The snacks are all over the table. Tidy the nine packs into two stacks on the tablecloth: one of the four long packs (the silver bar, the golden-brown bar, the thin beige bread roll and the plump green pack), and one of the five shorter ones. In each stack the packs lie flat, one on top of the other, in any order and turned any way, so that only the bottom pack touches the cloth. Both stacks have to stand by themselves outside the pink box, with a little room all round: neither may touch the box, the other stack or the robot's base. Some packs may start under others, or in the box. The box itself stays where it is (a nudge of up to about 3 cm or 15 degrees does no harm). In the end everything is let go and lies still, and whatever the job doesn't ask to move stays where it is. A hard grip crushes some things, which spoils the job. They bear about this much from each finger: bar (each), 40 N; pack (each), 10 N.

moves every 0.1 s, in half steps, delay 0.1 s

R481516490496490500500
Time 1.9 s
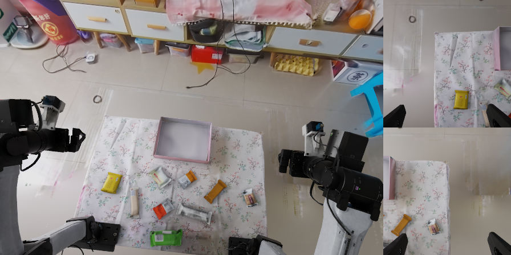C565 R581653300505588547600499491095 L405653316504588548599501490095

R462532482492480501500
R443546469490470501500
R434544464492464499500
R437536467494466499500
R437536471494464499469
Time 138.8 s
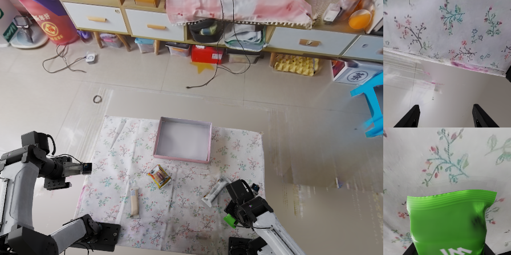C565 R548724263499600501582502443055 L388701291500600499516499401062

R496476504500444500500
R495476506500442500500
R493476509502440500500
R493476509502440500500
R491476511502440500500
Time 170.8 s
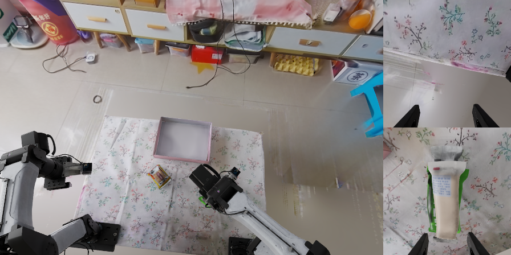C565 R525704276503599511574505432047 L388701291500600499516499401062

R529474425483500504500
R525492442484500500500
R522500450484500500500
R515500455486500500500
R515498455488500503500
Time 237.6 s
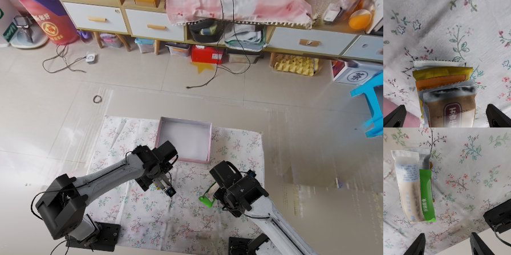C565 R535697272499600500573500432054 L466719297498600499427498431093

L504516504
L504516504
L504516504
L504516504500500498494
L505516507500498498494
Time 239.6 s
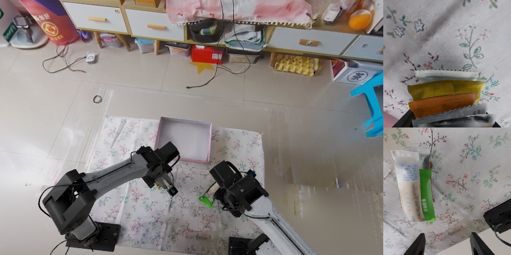C565 R535697272499600500573500432054 L468724298499600500427499432065

L500498500
hold
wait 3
L500498500500500500507
L498498500500500500507
L498492500
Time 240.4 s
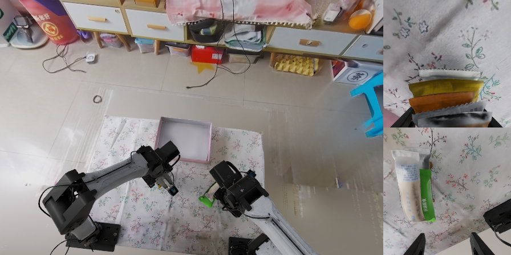C565 R535697272499600500573500432054 L469724298499600499427499432069

L498486500
L500482500
L500484502
L500482500
L500478500
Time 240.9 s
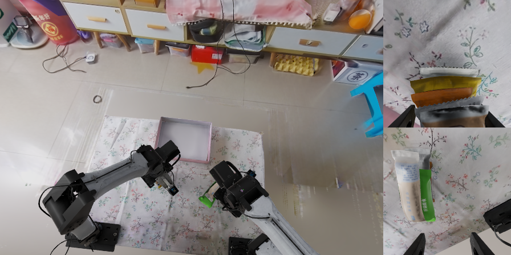C565 R535697272499600500573500432054 L469723298499600499427498432071

L502474502
L504476504502502498491
L505480507502502498491
L505486507502500498486
L505490507502500498490
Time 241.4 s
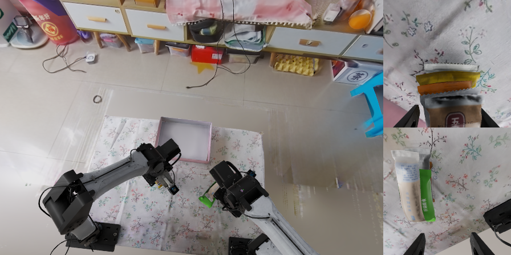C565 R535697272499600500573500432054 L469720299498600499427498432060

L506494505500500500495
L504496504
L502498502
hold
hold
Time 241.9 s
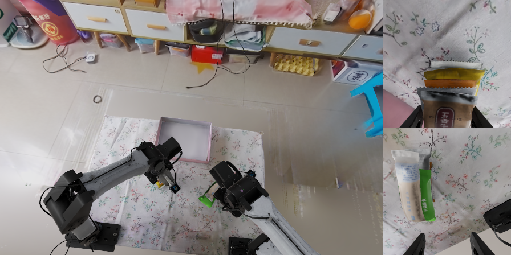C565 R535697272499600500573500432054 L470719300499600499427499432053

hold
hold
L500500502500502500509
L498500502502502498509
L498496502502502498518
L498490502502500498514
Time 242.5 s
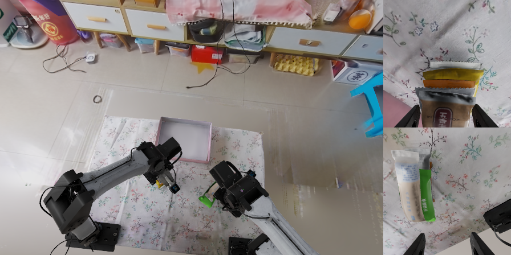C565 R535697272499600500573500432054 L470719300499600499427498432065

L496470500502500498507
L496450500
L496430500
L496416500
L492432495
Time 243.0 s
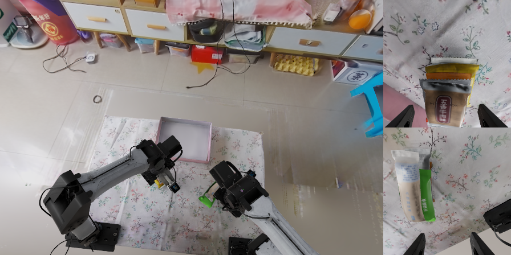C565 R535697272499600500573500432054 L470715300498600498427498432075

L491456495
L489476493
L492484495
L496484500
L498484500
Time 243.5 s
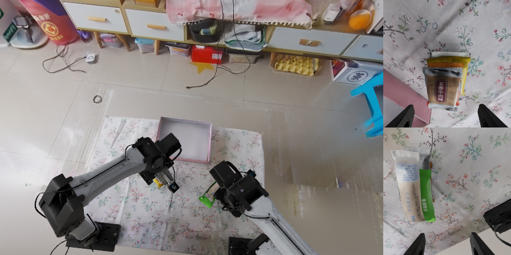C565 R535697272499600500573500432054 L469709299498600498427497432075

L498484502
L500488502
L498494502
hold
hold
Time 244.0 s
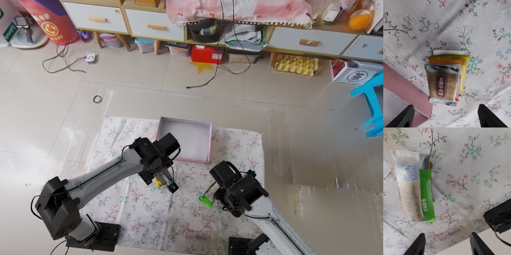C565 R535697272499600500573500432054 L469707299500600500427500432075

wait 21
L502506500
L502512500
L504516500498500502500
L504518502
L504522502
L502526500
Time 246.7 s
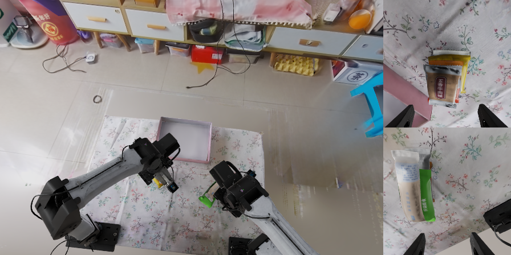C565 R535697272499600500573500432054 L469708300500600500427500432075

L500530500
L502530500
L504528500
L502528500
L502528500
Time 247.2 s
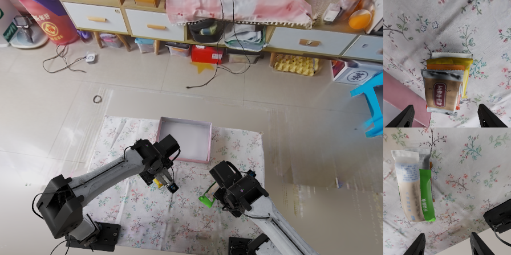C565 R535697272499600500573500432054 L469711299500600500427500432075

L502528500
L502528500
L502530500
L502528500
L502528500
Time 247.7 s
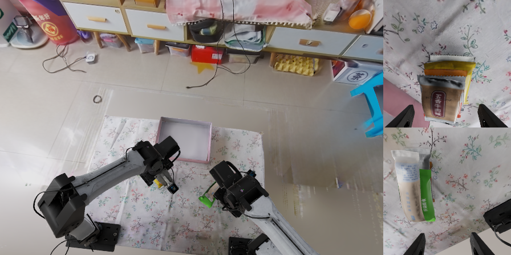C565 R535697272499600500573500432054 L469715299500600500427500432075

L504528500
L502524500
L500520498498500502487
L500516498498500502487
L498514496498500502482
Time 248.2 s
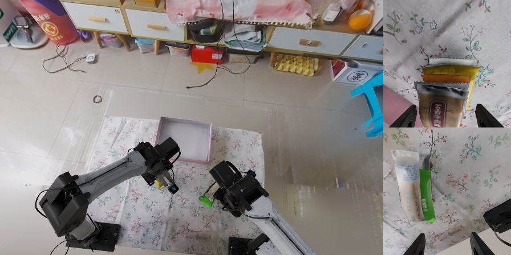C565 R535697272499600500573500432054 L469718299500600500427500432066

L496512496498500502488
L497512494498500502494
L497508494
L498506496
L496504496
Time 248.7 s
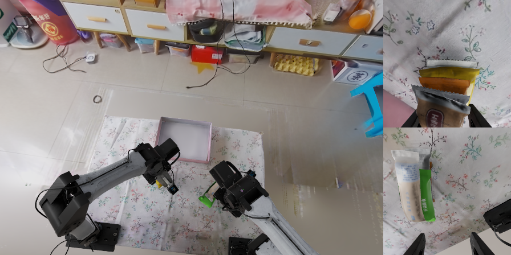C565 R535697272499600500573500432054 L469719299500600500427500432051

L496504496
L496504496
L498504496
L498502496
L498502496
L498502496
L498502496
L498502496
L498502496
L498502496
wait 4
L500500500
L500498500
L498496498
L498494498
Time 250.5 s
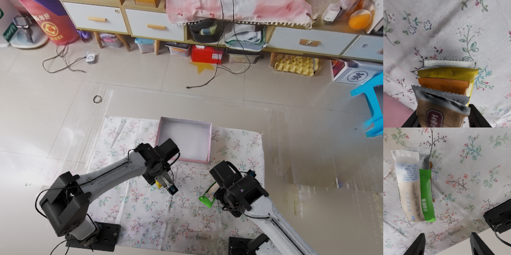C565 R535697272499600500573500432054 L468719299499600499427499432051

L496492498
L496492496
L498492498
L498492498
L500490500
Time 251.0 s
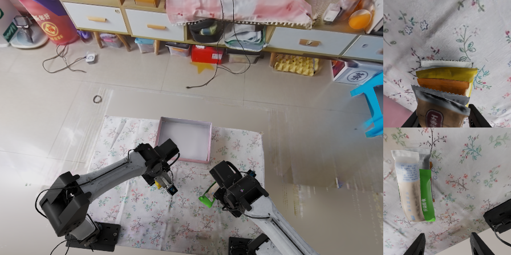C565 R535697272499600500573500432054 L468719298498600498427497432051

L500490500
L502490500
L502490500
L502490500
L502492502
L502492502
L504496502
L504498502
L504500502
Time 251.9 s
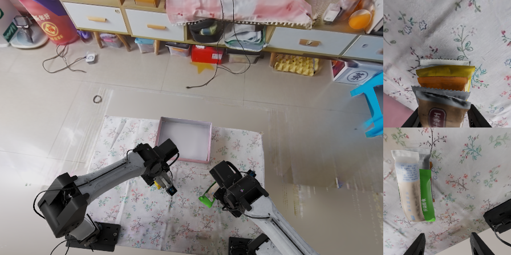C565 R535697272499600500573500432054 L467718298498600499427498432051

L504500502
L504500502
hold
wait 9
L500498500500500500508
L500498500500500502508
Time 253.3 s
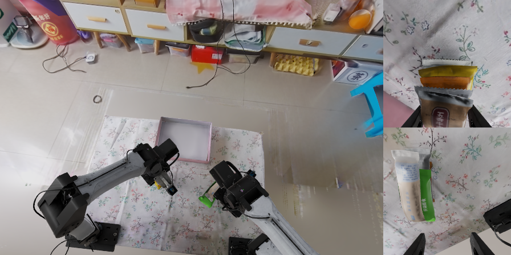C565 R535697272499600500573500432054 L468718298499600499427499432053

L500498500500500502511
L500496502500500500507
hold
hold
hold
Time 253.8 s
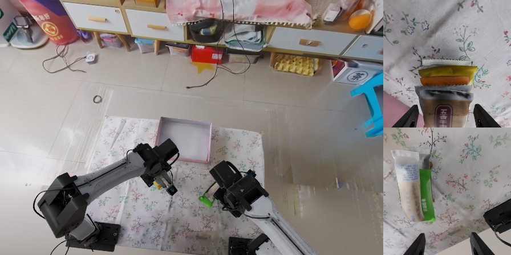C565 R535697272499600500573500432054 L468718298499600499427499432065

hold
hold
L504498502
L504498502
L504498502
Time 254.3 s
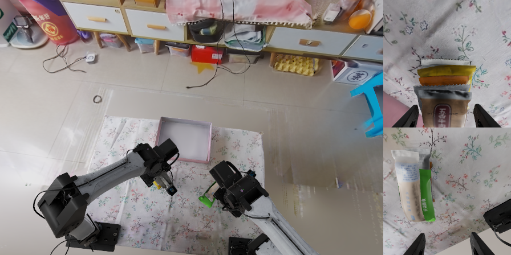C565 R535697272499600500573500432054 L468718298499600499427498432065

hold
hold
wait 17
L500498500500500500510
L500494498502500500510
L500474498502500500506
